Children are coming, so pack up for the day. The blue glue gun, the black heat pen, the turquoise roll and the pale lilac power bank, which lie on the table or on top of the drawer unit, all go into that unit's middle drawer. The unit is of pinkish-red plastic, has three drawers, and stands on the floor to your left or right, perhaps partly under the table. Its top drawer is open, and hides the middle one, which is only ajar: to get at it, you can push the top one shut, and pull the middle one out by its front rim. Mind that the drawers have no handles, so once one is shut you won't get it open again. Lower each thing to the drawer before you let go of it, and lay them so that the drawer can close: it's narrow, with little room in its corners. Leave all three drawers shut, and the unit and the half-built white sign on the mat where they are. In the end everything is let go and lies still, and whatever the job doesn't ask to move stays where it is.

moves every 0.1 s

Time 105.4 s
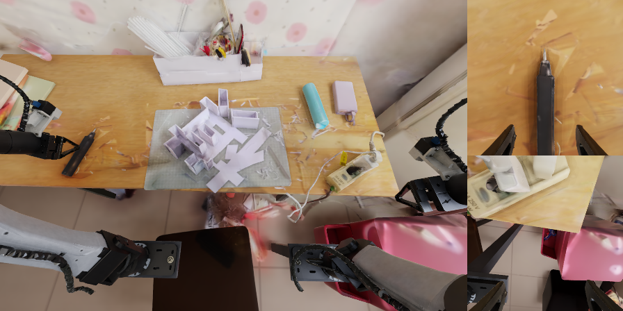C566 R608617277501600508599498517082 L374629318514591539596497474063

R486495534505503502500
R487498535505504502500
R488499539506504501500
R485501547507503501500
R490502540507503500500
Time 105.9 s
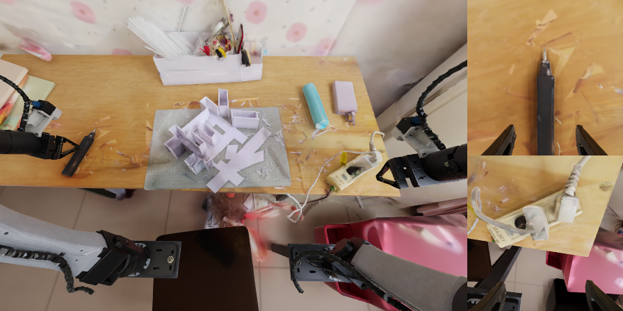C566 R599616290498599513599500516082 L374629318514591539596497474063

R491501541507504500500
R490501544508505500500
R486501551509503500500
R490501543508503500500
R491500544508504500500
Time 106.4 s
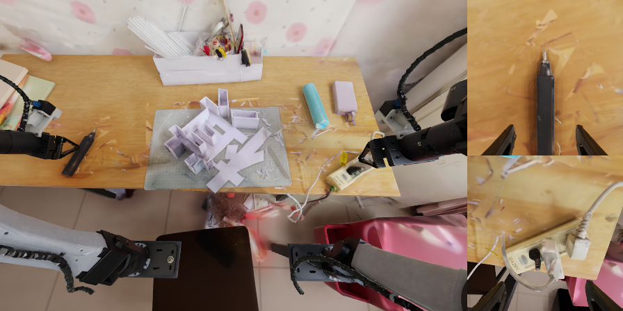C566 R593617302497598518599501514082 L374629318514591539596497474063

R489500547509504500500
R485500554509503500500
R488501545508502500500
R489500546509503499500
R488500548509503499500
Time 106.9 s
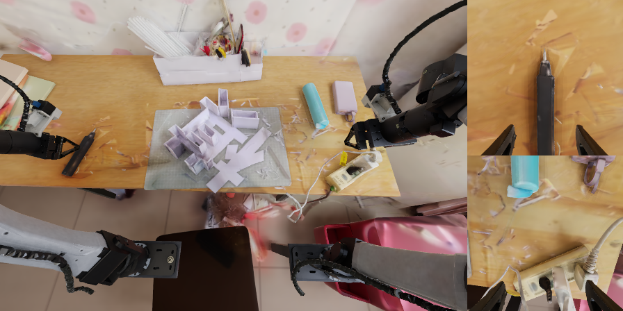C566 R586617315496597524599501513082 L374629318514591539596497474063

R484500554510503499500
R489500547509503499500
R489501546509503499500
R488501548509503499500
R485502553510502499500
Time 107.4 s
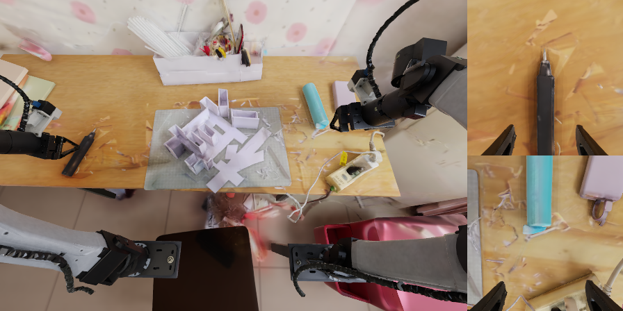C566 R580618329494595530599502512082 L374629318514591539596497474063

R488502547509502499500
R494507539508503498500
R498511533507503498500
R498514530506502497500
R498514528505501497500
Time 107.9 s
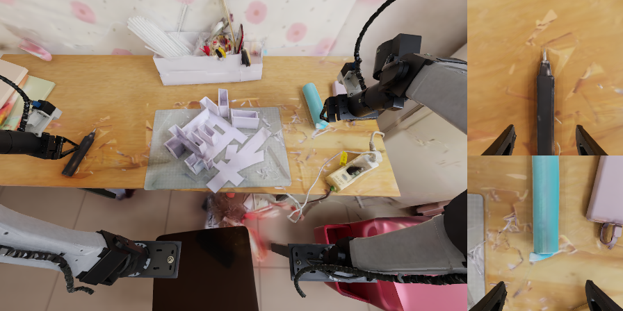C566 R576621338494594534599502511082 L374629318514591539596497474063

R498513525505501497500
R499511523505501498500
R499510521505501498500
R499511520504501498500
R498512519504500498500
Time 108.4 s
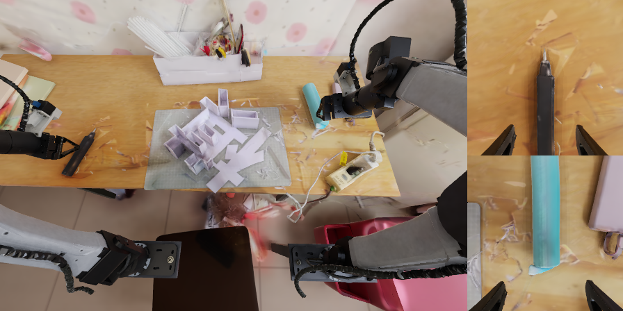C566 R576624341495593536600502510082 L374629318514591539596497474063

R498513518503500498500
R498510516503500497500
R499508514503500497500
R499506513503500497500
R500506512503500498500
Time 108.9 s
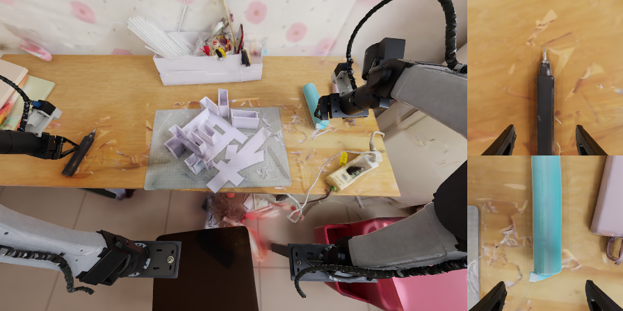C566 R575625343495593537599502510082 L374629318514591539596497474063

R500506511503500498500
R500506511502500498500
R500506509
R500504506
R501500504
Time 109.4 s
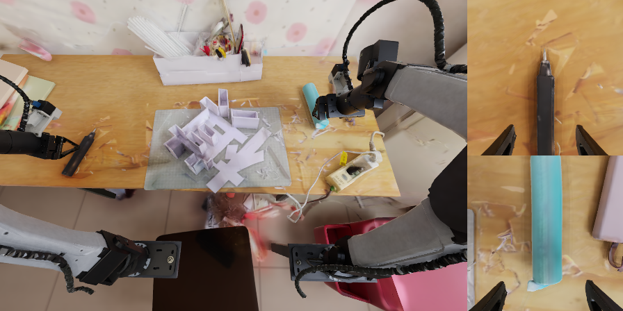C566 R575627345496593538599500510082 L374629318514591539596497474063

R501497503
R500498502
R500498501
R500498501
hold
R500498500
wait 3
R499514503
R499528507
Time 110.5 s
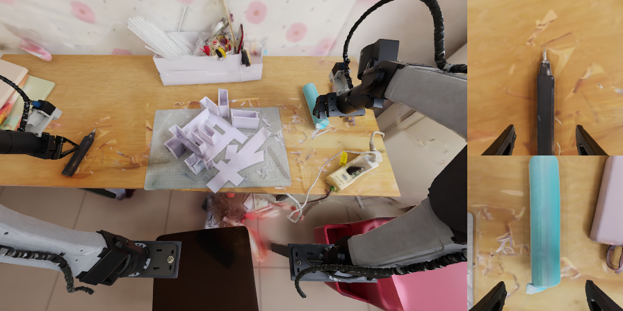C566 R576627346497592539600499510082 L374629318514591539596497474063

R499529507
R498533504
R498531503
R498528504
R498528503
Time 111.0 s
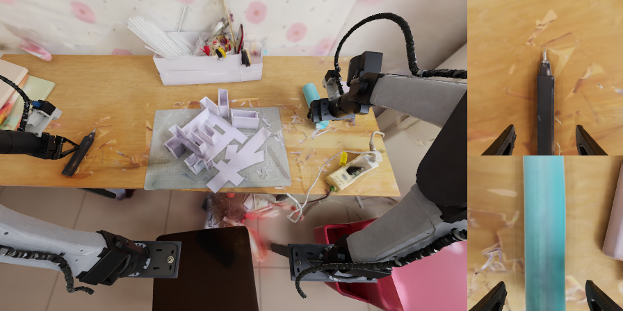C566 R575637350496592539599500510082 L374629318514591539596497474063

R499524501
R499520500
R499515498
R499512496
R499511495
